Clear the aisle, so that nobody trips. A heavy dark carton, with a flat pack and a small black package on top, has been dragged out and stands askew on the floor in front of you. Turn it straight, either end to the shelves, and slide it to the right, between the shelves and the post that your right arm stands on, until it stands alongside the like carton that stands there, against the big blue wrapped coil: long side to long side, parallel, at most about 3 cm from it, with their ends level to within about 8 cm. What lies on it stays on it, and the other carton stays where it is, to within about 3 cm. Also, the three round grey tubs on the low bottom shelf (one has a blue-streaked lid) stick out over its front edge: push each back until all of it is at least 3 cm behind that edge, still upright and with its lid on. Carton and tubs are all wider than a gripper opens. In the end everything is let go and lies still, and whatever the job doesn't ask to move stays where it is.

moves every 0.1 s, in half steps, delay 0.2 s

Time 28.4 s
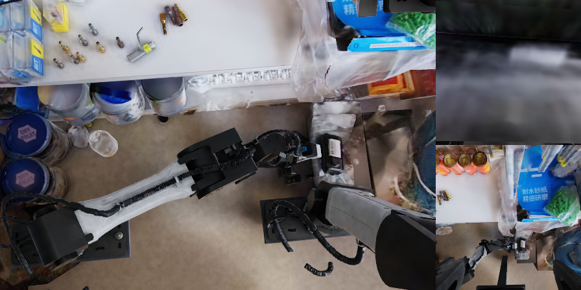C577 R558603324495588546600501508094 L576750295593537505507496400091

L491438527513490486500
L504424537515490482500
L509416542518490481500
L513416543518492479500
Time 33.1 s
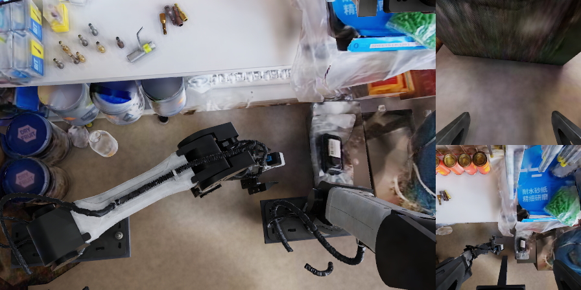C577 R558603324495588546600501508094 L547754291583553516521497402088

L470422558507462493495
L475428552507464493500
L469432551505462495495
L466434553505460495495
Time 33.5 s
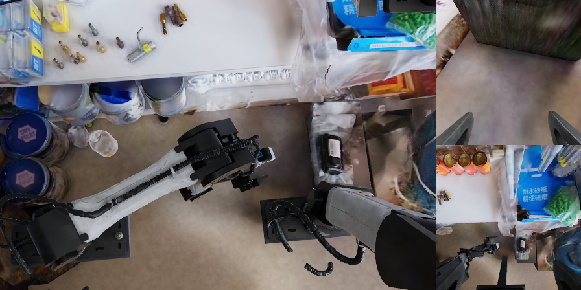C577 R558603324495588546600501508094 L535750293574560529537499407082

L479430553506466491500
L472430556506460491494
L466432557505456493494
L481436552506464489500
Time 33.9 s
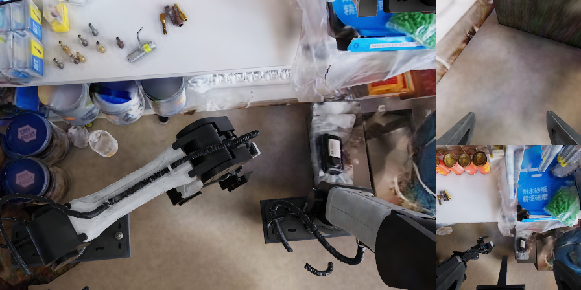C577 R558603324495588546600501508094 L526749295565566537550500413077

L478436555506458487494
L474436558506452487494
L458434558506446489491
L453432561506442489494
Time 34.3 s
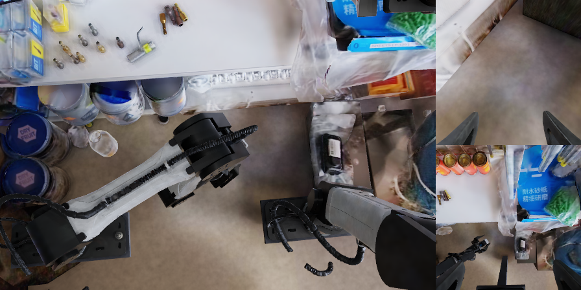C577 R558603324495588546600501508094 L517747297554570546564501423069

L451436562506440489491
L445440559504438489494
L441446557502438490491
L432452553499438492493
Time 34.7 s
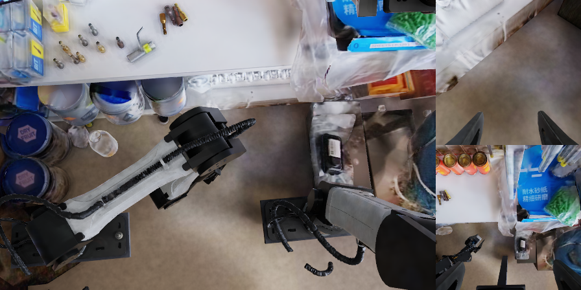C577 R558603324495588546600501508094 L506743301540572557581502441058

L428458552499438494490
L424460554499438496494
L428464554501442496491
L436466552503448496493
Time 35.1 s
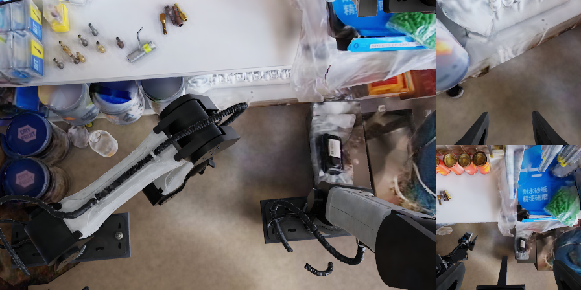C577 R558603324495588546600501508094 L494739307523573565594500466047

L445470545503456496500
L464474532502468498500
L471472529504474499494
L476472530504476499494
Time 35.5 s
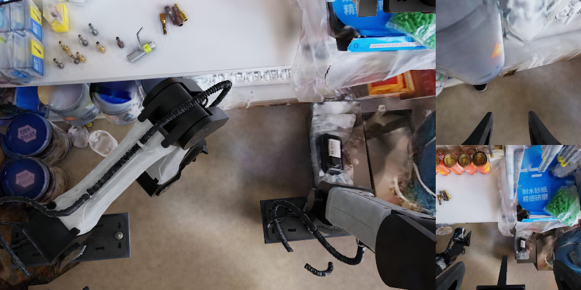C577 R558603324495588546600501508094 L484737312508574567599499489039

L474472530504476499500
L476472530504478499500
L481472529504480499500
L483472528504482499500
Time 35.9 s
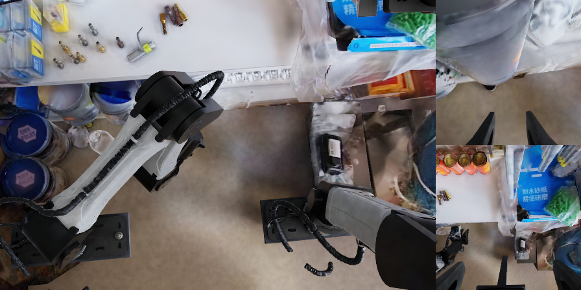C577 R558603324495588546600501508094 L480737314502574567600499498034

L483472526506482499500
L483472528506482499500
L488474524506486499500
L492474523506488499500
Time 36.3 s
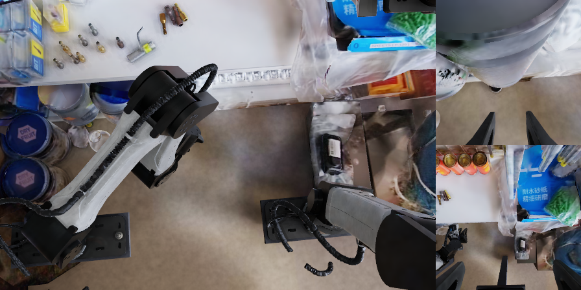C577 R558603324495588546600501508094 L477736316498575566600499504034

L499474520506492499500
L501474520506492499500
L501474520506492499500
L503472521508492499500
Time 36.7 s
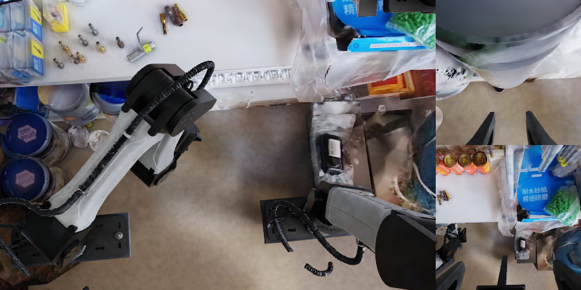C577 R558603324495588546600501508094 L476736316496575566600499506034

L501476518506494499500
L496488510
L494498501
L494502497
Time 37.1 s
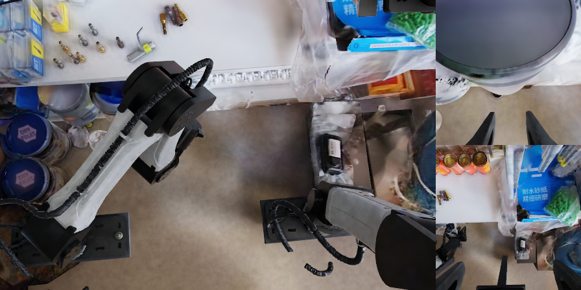C577 R558603324495588546600501508094 L477733319495573568600498509034

hold
hold
hold
hold
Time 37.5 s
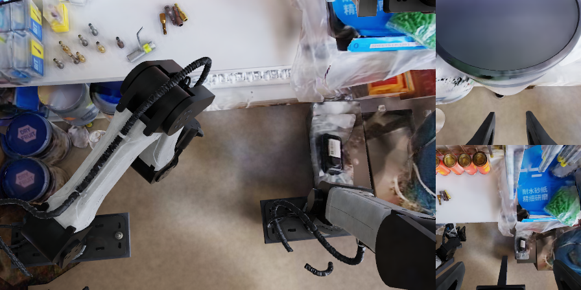C577 R558603324495588546600501508094 L476733319494573568599499510034

L500504522508500499500
L496506546516500501500
L495508564522500502500
L498510573526502502500
L500508569526506504500
L503500574528506503500
L507488587530504501500
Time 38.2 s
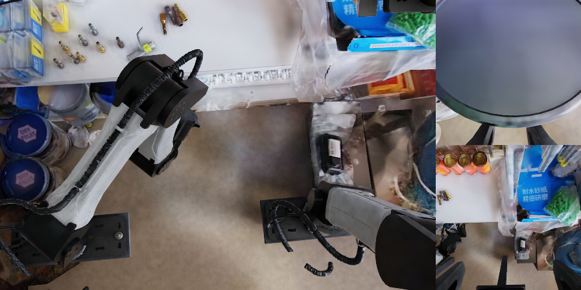C577 R558603324495588546600501508094 L474735325492569572599499512034

L510482593533502500500
L512478593531504497500
L513478591531504497500
L512480581527504497500
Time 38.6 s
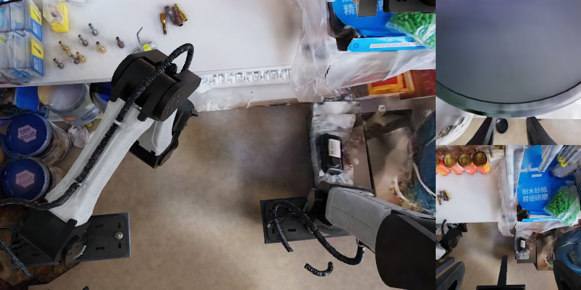C577 R558603324495588546600501508094 L473736336490563577599501512034

L514480573525506496500
L513484551521506497500
L514488535517508497500
L515492505511508496500
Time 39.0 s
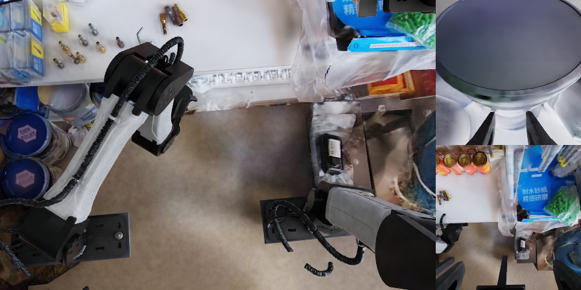C577 R558603324495588546600501508094 L473735345489558581599501513034

L515494482507506495500
L514496452501506494500
L511498427495504495500
L514496429493504493500
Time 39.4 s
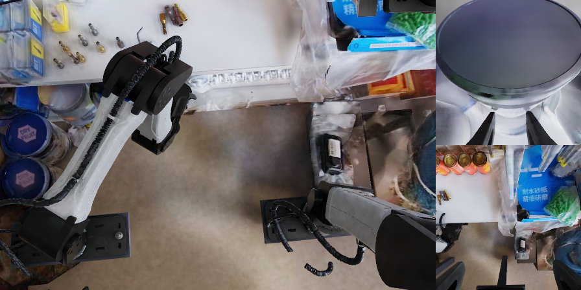C577 R558603324495588546600501508094 L472734345489558581599502512034

L513484439495500493500
L505474448495494495500
L504472454494492497500
L485482445489488504500
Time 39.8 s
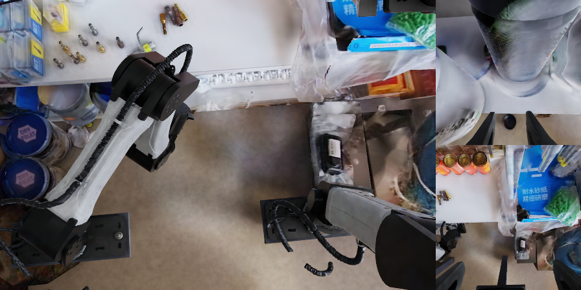C577 R558603324495588546600501508094 L470736330488565575599505512034

L466490437484484509500
L458496436483484513500
L445500442483486513500
L443502452486488512500
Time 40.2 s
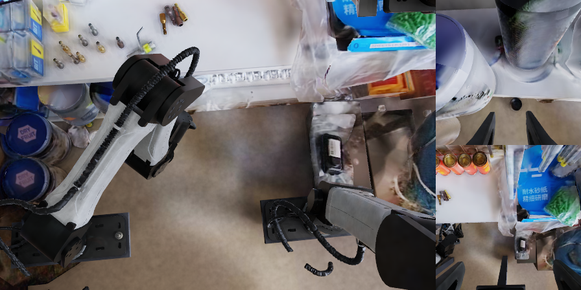C577 R558603324495588546600501508094 L466733322482569570598508517034

L440502457488490510500
L460500475493494507500
L465502490497496504500
L472502499
